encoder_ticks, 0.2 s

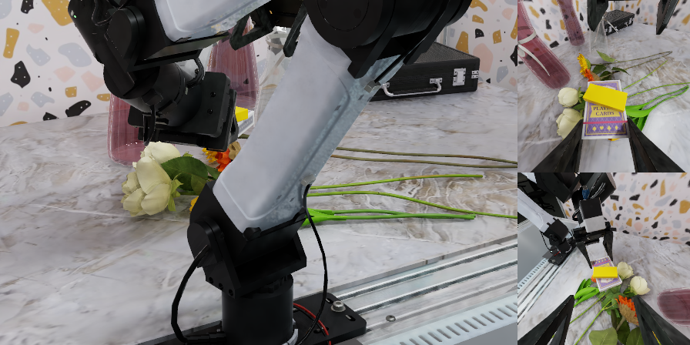R joints 40 126 118 -54 -56 -56, 305 124 206, -31 80 -50, 94 35 -2, 81. L joints 11 56 29 -25 49 43, 252 230 122, 56 -66 -51, -76 -65 1, 60. Camera -522 598 400, 81 -46 -36, -49 -87 0
2505,3482,3396,1431,1411,1416,81,2177,2687,2378,1763,2602,2543,60

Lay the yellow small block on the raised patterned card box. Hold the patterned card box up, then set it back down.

2505,3485,3399,1430,1413,1417,82,2177,2687,2378,1763,2602,2543,49
